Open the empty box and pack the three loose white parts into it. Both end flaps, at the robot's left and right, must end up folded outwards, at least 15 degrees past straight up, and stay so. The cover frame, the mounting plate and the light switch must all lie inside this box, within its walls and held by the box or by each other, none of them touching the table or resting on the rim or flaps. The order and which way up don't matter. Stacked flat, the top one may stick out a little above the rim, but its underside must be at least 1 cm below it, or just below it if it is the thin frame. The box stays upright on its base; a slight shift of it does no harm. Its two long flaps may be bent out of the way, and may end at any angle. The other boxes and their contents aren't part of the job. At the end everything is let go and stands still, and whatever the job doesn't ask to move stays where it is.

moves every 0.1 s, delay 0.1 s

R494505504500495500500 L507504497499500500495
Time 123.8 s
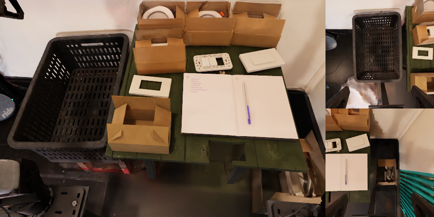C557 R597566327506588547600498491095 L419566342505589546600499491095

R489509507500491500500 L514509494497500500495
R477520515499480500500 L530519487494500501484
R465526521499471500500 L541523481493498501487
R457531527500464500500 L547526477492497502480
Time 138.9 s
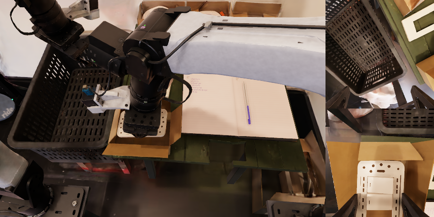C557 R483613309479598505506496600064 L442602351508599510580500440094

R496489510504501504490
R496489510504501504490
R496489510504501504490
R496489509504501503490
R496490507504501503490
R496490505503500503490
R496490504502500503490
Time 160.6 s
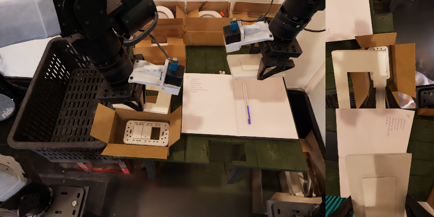C557 R549602337481598503500497600072 L484603307526596492482497402015

R488481485505510503490 L495534494503491501490
R495485495505507502490 L499528505504493500490
R499488500505505501490 L502520508505495498490
R500488502505503501490 L503509509506496498490
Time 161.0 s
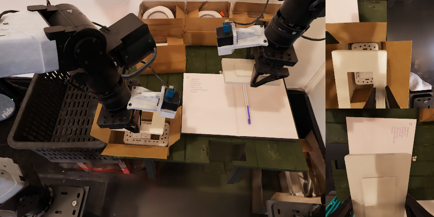C557 R546600332480598504507497600072 L482613304524597493488495401015

R501488502505502501490 L502504507505497499490
R501487502506501501490 L500501505504497500490
R501488502506500501490 L498501504503498500490
R501488502506500501490 L497501503503498501490
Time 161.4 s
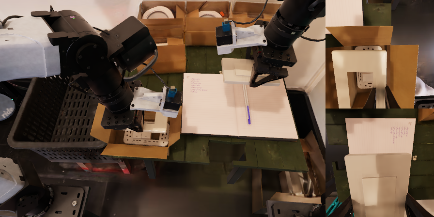C557 R546600332480598504509498600072 L484614305526596494489497401015

R501487502506500501490 L497501503503498501490
R501487502506500501490 L496501503503498501490
R501487503506500501490 L496501503503498501490
R501487503506500501490 L496502502503498501490
R501487503506500501490 L496502502503498501490
R501487503506500501490 L496502502503498501490
R501487503506500501490 L496501502502498501490
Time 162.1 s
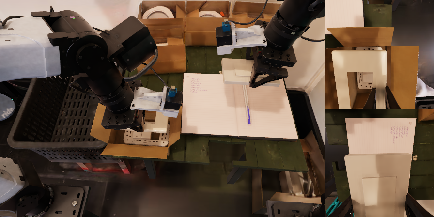C557 R546600332480598504509497600072 L484614305526596495489498401015

R501488502505500501490 L496501502502498501490
R501490502504500501490 L496500502
R501494503 L497500502
R501497503 L497500502
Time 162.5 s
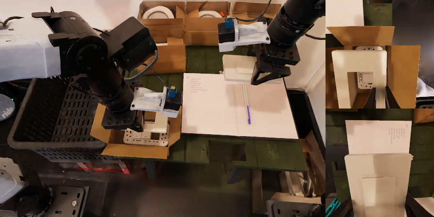C557 R546598332479597508509494599072 L484614306526597495489498401015

R501497503 L497500502
R501497503 L497500502
R501497503 L497500502
R501497503 L497500501
R500497503 L498499501
R500498503 L499498501
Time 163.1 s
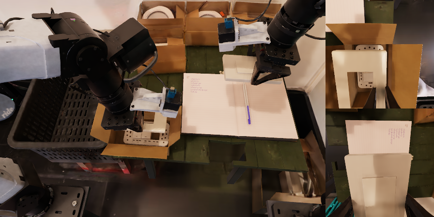C557 R546598332479597508509494599072 L483615306525597496490498400015

R500498502 L500498501
R500498502 L500498501
R500498502 L500498501
R500498502 L500498500
R500498502
R500498502
R500498502
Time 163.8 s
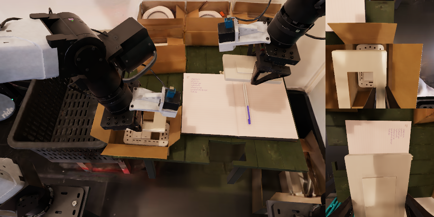C557 R546598332479597508509494599072 L483614306525597497491499400015

R500498502
R500498502
R500498502
hold
hold
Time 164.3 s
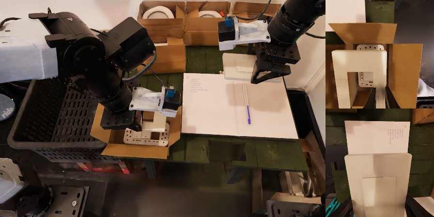C557 R546597333479597509509493599072 L483614306525597497491499400015

hold
hold
L499513499500499500490
L499523498
L499529498500498501490
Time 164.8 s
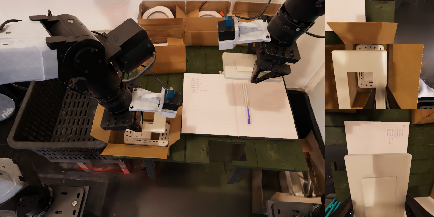C557 R546597333479597509509493599072 L482618305524597496491498400015

L503519500
L507514505
L508514506
L507517505
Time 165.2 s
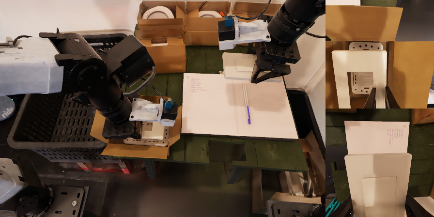C557 R546597333479597509509493599072 L482622305525597498493500400015

L505517504
L505515504
L504512503
L503512502
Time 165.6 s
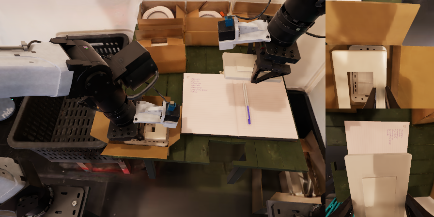C557 R546597333479597509509493599072 L483626306525597498493500400015

L502513501
L501514501
L501511500
L501508500
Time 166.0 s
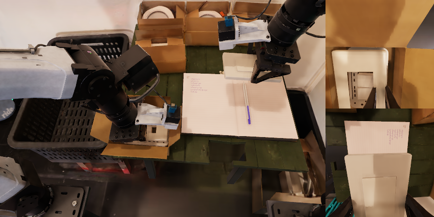C557 R546597333479597509509493599072 L483629306526597498493500400015

L501506500
L500505500
L500506499
L499506499
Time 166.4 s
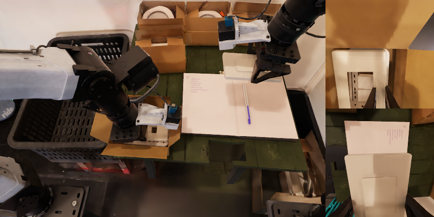C557 R546597333479597509509493599072 L484629307526597499493500400015

L499506499
L499506499
L500505499
L499505499
L500504499
L500503500
L500503500
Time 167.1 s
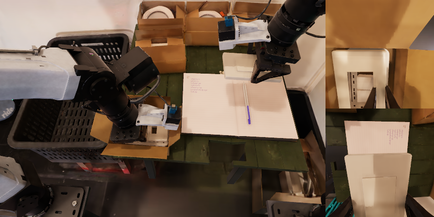C557 R546597333479597509509493599072 L484629306526597498493500400015

L500503499
L500503500
L500503500
L500503500
L500503500
L500503500
L500502500
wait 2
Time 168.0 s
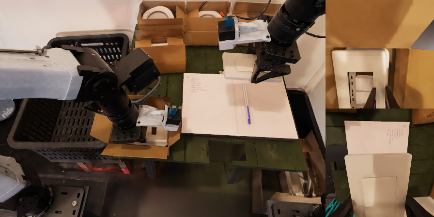C557 R546597333479597509509493599072 L483630306524597497493499400015

hold
L501499500501500499514
L501499500501500499506
hold
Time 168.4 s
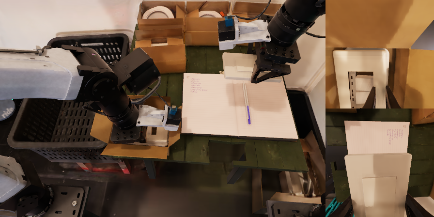C557 R546597333479597509509493599072 L484630306525597498493499400024

L500498500
L499489499
L499480498
L499459497
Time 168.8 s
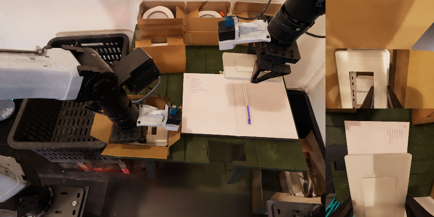C557 R546597333479597509509493599072 L483630306524597497493499400021

L501440497
L496426498
L485424495499498500500
L457445502497493500516
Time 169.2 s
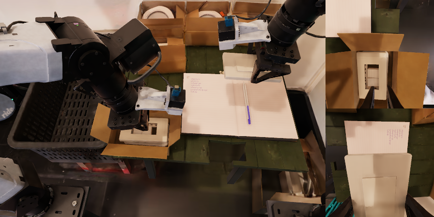C557 R546597333479597509509493599072 L486609308529596501493504400021

L434465510496489499516
R491501497 L417482517496485498524
R483501494 L418488516496488495516
R461501487 L423491514496491493524
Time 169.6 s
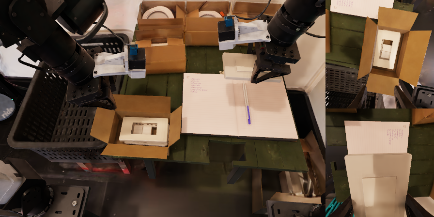C557 R544597332479597509507493599072 L463599318531595510516505401051

R442501481 L428491514497493491516
R428501477500503500490 L433489514499495490523
R423502478500506500490 L437486517501496488515
R422503480500508500490 L448484518502498488521
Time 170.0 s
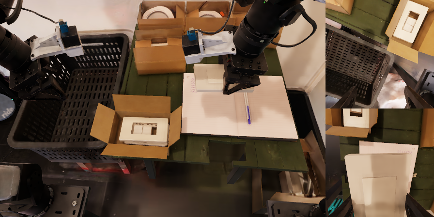C557 R522597323479598507500493600072 L435597326533593514536501407081

R423503480500509500490 L457485517503500488514
R423503480501509501490 L476487509503502490507
R423503479501509501490 L488488505503503491500
R433509482500509500490 L500489499502504493500
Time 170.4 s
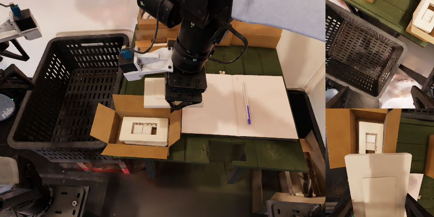C557 R495597315478597507501492600072 L420596333538591518541501409094

R443515485500509500490 L505490498501503494500
R469529492499508498490 L507492497500502494500
R486539498500507498490 L507493497500502494500
R496536502500506499490 L507493498500501495500
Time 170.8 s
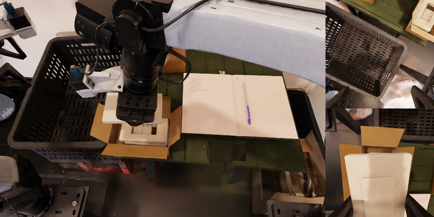C557 R481603310479597507504494600072 L420595333539590518539502408094

R498532502501505500490 L506493498500501495500
R496518504501504501490 L506493498500501495500
R496510504502503502490 L506493498500501495500
R497505504501502502490 L506493498500500495500
